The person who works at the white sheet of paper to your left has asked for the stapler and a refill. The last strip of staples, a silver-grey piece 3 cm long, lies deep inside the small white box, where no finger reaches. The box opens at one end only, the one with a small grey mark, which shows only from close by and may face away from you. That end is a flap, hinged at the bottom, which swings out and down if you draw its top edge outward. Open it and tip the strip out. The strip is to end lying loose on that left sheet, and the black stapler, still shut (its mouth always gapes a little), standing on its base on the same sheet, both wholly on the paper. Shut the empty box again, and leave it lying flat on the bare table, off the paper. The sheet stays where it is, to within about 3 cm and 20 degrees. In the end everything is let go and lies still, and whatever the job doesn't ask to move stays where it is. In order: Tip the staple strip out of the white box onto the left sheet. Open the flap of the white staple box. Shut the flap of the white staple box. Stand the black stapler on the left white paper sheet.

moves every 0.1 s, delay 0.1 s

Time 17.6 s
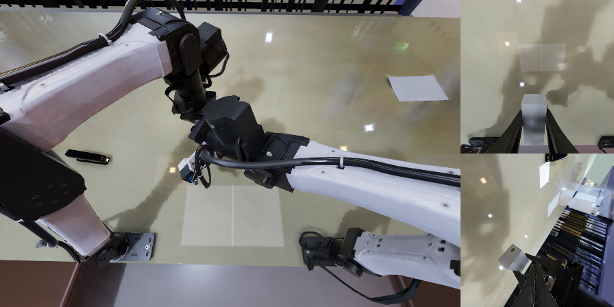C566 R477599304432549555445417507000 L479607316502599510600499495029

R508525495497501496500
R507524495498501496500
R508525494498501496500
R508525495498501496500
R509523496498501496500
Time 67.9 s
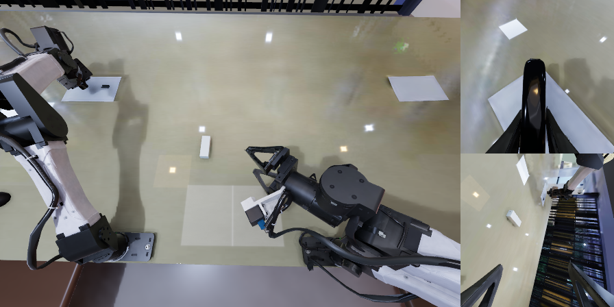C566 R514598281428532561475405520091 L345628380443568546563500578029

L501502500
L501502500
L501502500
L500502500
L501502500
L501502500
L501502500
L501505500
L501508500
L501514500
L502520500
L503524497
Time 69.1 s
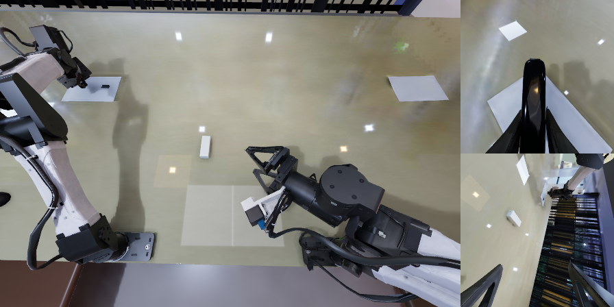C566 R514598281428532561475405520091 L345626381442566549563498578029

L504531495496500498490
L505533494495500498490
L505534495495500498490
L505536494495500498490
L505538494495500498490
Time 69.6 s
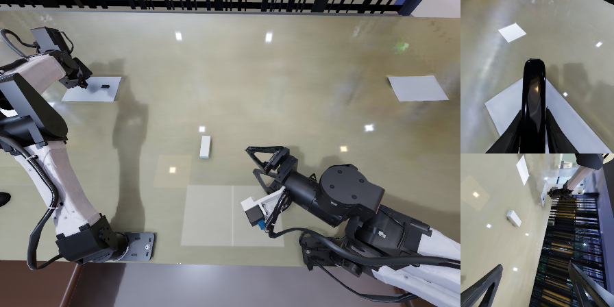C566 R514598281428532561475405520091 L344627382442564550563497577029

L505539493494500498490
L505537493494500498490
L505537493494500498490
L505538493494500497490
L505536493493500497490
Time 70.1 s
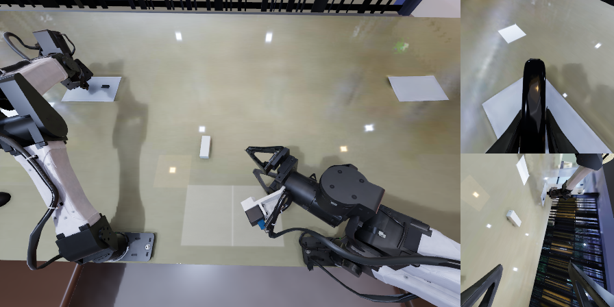C566 R514598281428532561475405520091 L344629382442564550563497577029

L505536493494500497490
L505535493494500497490
L505535493494500497490
L505533494494500498490
L504529496495500498490
L504522497496500498490
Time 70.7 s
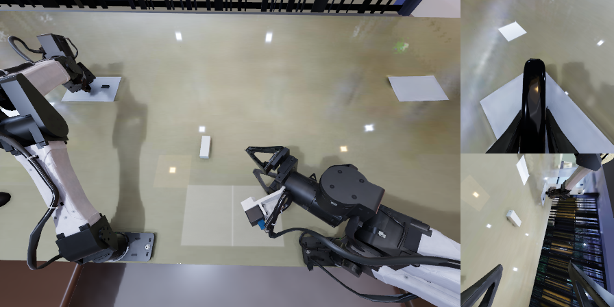C566 R514598281428532561475405520091 L345634380443567548563499578029

L503512499
L502502500
hold
hold
L501501499500500500534
L500501499500500500534
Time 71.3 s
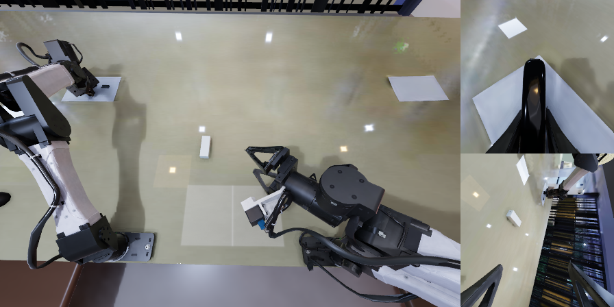C566 R514598281428532561475405520091 L345637380443568547563499578052

L500501499500500500519
hold
hold
hold
L500499500500501500509
L500498501500500500509
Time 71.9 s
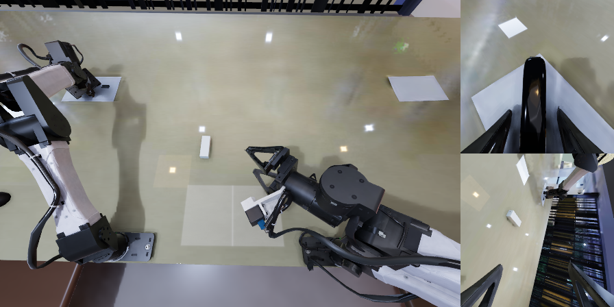C566 R514598281428532561475405520091 L345638380443568546563499578066

L500498501
L500497501
L500497501
L500497501
L500497501
L499497501
L499497502
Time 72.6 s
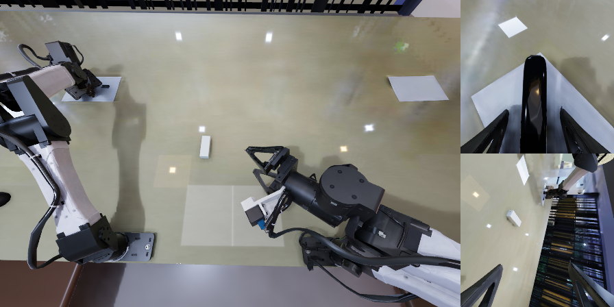C566 R514598281428532561475405520091 L345638379443569546563500578070

L499497502
L502486500
L504475498
L506465496
L507454496
L509444496504501502500
L511438495506500503500
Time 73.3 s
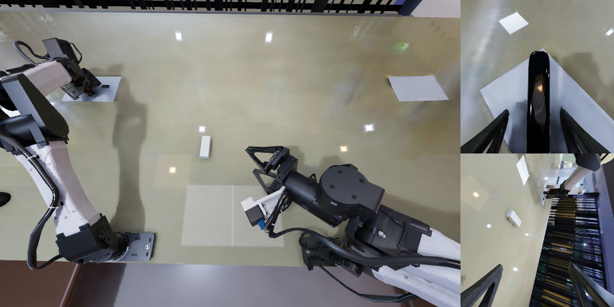C566 R514598281428532561475405520091 L347634377445571543563502578070

L517436487505500503511
L522442478503500502511
L524449473502500501513
L524452472502499501509
L519462477502499501507
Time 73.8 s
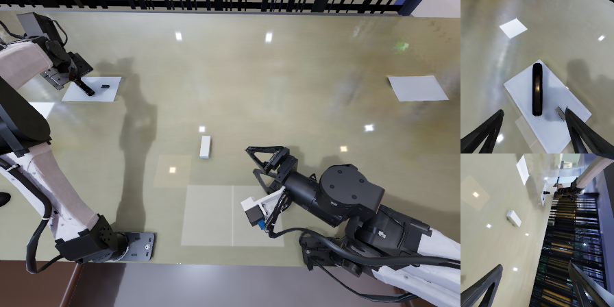C566 R514598281428532561475405520091 L355614370444569546564500577088

L514470483
L508483488
L505492490
L503494492
L503493493
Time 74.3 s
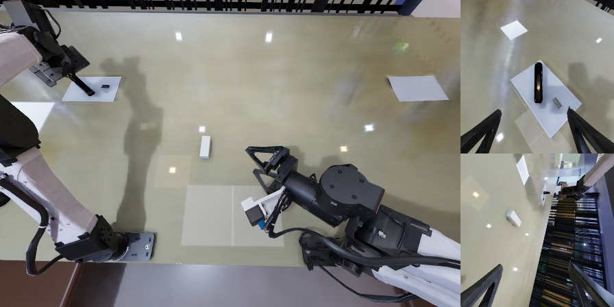C566 R514598281428532561475405520091 L358608367444568546563500577091

L503492494
L503492494
L503491496
L502492498
L501496499
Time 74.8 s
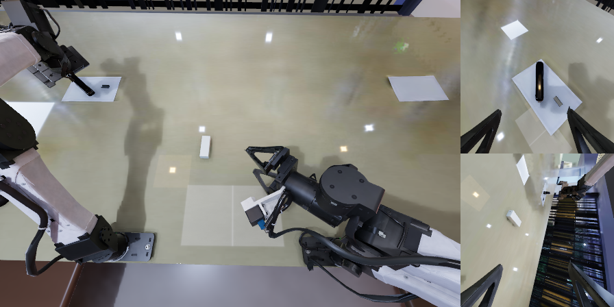C566 R514598281428532561475405520091 L358606366443568547563499578091

hold
L500503499
hold
hold
hold
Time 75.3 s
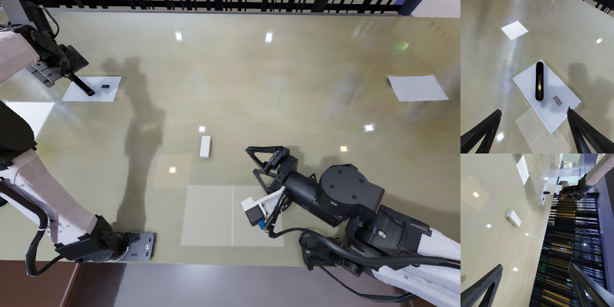C566 R514598281428532561475405520091 L359606366443568547563500578091

hold
hold
hold
hold
hold
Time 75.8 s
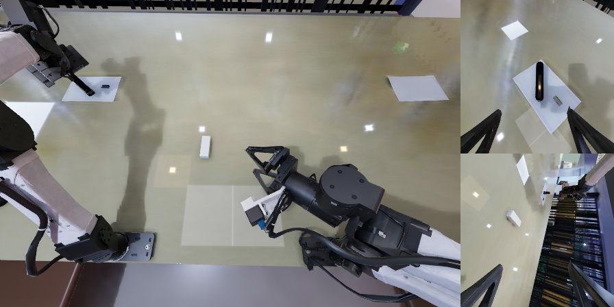C566 R514598281428532561475405520091 L359606366443568547563500578091

hold
hold
hold
hold
hold
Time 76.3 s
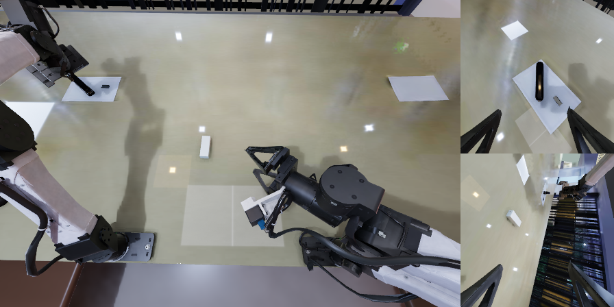C566 R514598281428532561475405520091 L359606366443568547563500578091

done
